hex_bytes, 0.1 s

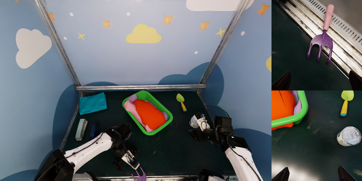R 356 676 326, -21 77 60, 94 0 34, 77. L -33 747 170, 48 79 -38, -67 5 -74, 98. Camera 849, -1 71 70, 100 1 0

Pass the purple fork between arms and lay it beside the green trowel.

80080080080080080037F82E7EE8337A87FC85D00F
